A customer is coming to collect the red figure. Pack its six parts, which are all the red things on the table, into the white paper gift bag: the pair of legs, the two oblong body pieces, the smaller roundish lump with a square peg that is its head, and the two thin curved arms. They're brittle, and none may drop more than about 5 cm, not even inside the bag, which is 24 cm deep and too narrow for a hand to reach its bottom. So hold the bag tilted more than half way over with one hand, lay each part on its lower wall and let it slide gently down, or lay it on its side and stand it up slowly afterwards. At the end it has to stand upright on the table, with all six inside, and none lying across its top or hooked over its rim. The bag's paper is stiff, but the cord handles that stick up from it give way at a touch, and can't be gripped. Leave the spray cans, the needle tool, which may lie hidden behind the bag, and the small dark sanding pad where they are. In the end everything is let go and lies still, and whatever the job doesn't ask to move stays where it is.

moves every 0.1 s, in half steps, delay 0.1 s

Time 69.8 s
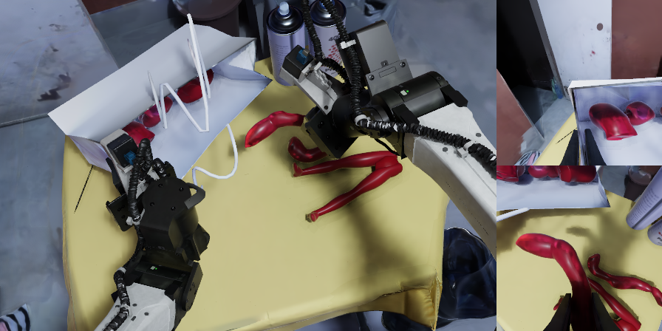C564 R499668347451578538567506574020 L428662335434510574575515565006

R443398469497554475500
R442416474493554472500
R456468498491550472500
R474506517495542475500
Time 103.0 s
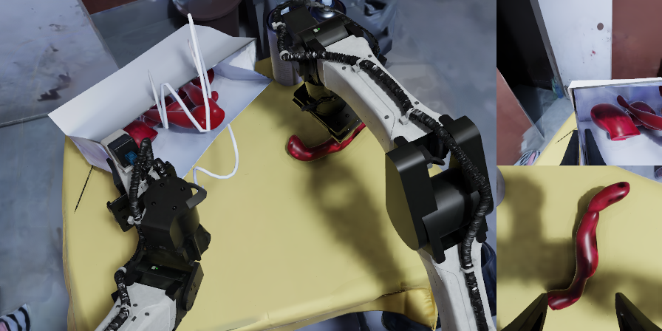C564 R513698364511599513565502424065 L428662335433511574575515565006

R518500489496510491500
R518500489496508491500
R518500489496508491500
R518500489496506491500
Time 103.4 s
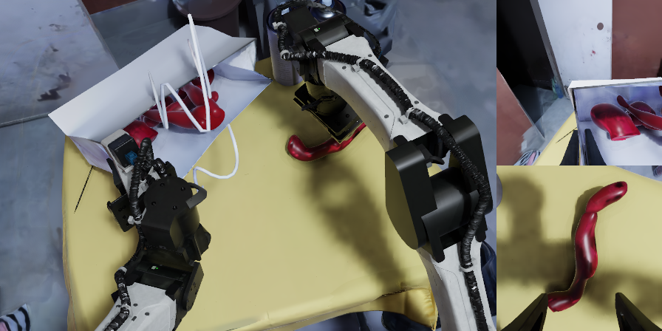C564 R513699364512599512563502422065 L428662335433511574575515565006

R516500491496506491500
R513500494497504493500
R509500498
R506500499
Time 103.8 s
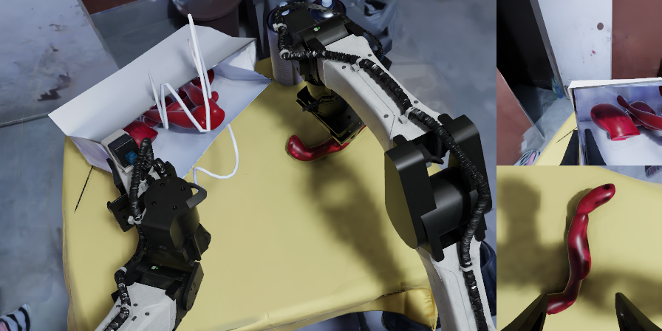C564 R514699363515598510561499421065 L428662335433511574575515565006

hold
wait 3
R497530504500502500500
R498560508500504500500
R498562508
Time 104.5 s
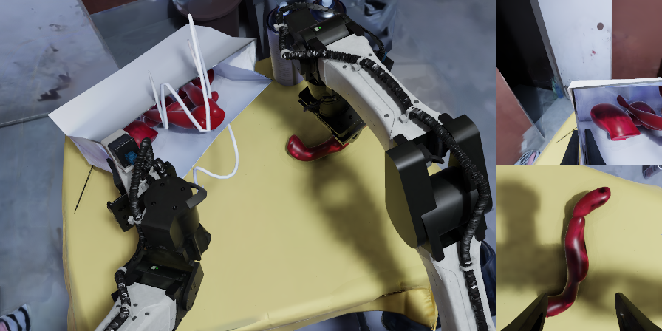C564 R515699363516598510560498420065 L428662335433511574575515565006

R500576508
R502576513
R501568515506502503500
R499560514506502503500
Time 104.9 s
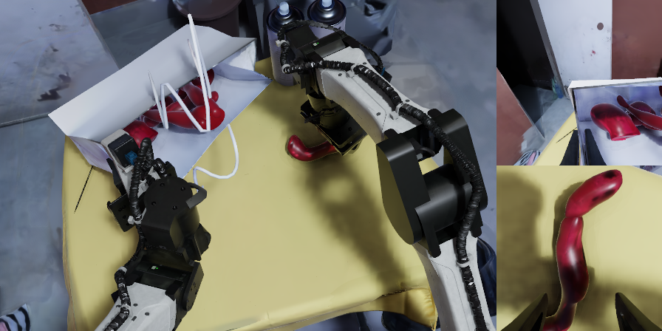C564 R516709363517598507559495420065 L428662335433511574575515565006

R497542516506502503500
R496530511506500503500
R496520509506500503494
R499516504504500503494
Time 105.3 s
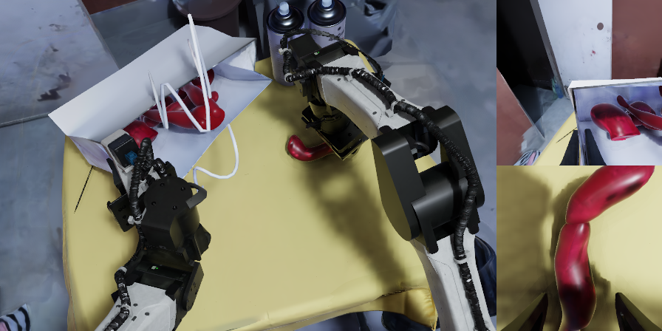C564 R516715364517598508559497419064 L428662335433511574575515565006

R500514502502500500488
R500512502502500500488
R498512502502500500488
R498512502502500500488
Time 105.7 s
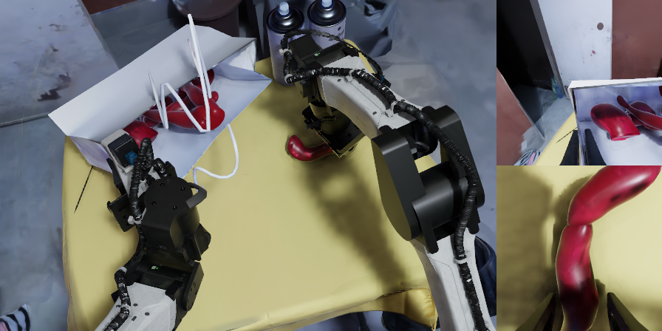C564 R516715365517598509559497419048 L428662335433511574575515565006

R498510500502500500488
R500508500500500500488
R498502500500500500488
R498500500500500500488
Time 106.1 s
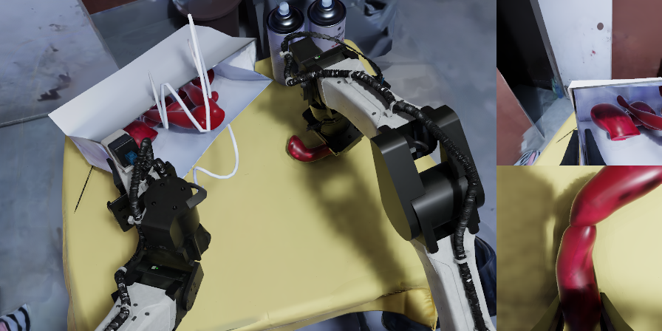C564 R516717364516598509559498419033 L428662335433511574575515565006

R498500500500500500494
R498500500500500500494
R496480497500500500494
R493458495500500500504
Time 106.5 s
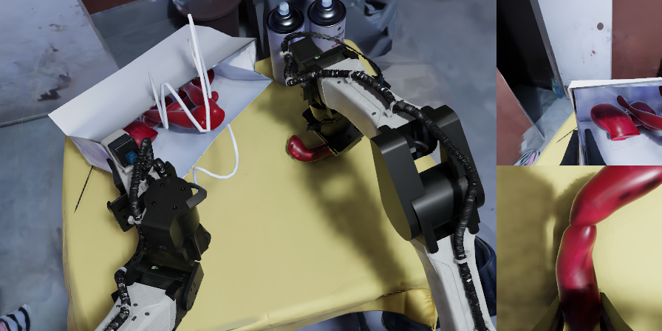C564 R516717365516598509559498419033 L428662335433511574575515565006

R487420491
R482382488
R484396489
R491426482
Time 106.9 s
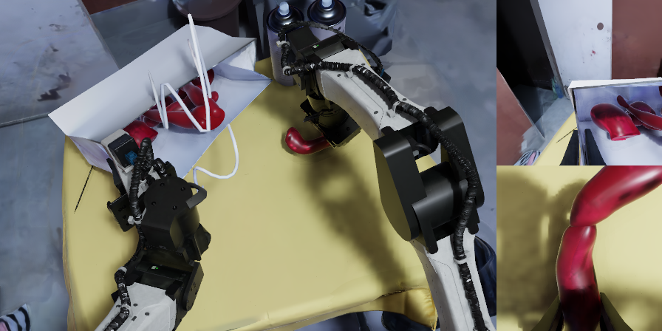C564 R515709366516598510558499418033 L428662335433511574575515565006

R501456474
R504460480
R500460488
R500460492
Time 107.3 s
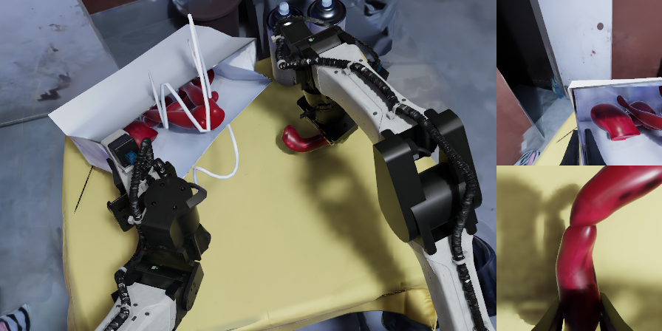C564 R514707364517598508558496418033 L428662335433511574575515565006

R497460495
R494464499506498503500
R496470501507498503500
R495482503
